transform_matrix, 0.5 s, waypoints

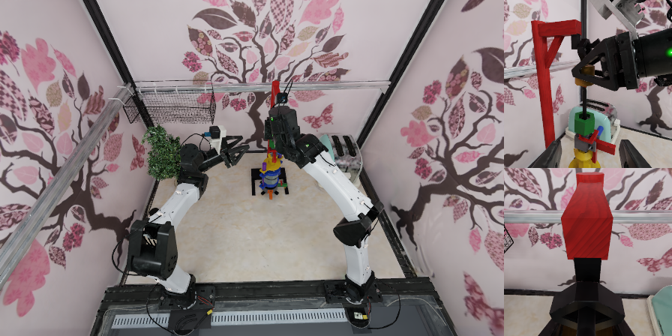R 473 -39 446, 97 0 -25, -1 -100 -1, 34. L 406 87 401, 41 -89 18, -91 -42 -1, 48. Camera -127 63 894, 65 -1 -76, -3 -100 -1
right matrix: 0.254 -0.005 0.967 0.473 -0.012 -1.000 -0.002 -0.039 0.967 -0.011 -0.254 0.446; gripper: 0.034
left matrix: -0.081 -0.907 0.413 0.406 0.158 -0.421 -0.893 0.087 0.984 -0.007 0.177 0.401; gripper: 0.048

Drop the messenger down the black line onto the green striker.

right matrix: 0.256 -0.007 0.967 0.473 -0.015 -1.000 -0.003 -0.039 0.967 -0.013 -0.256 0.445; gripper: 0.000
left matrix: -0.082 -0.907 0.413 0.406 0.158 -0.421 -0.893 0.087 0.984 -0.008 0.178 0.401; gripper: 0.049
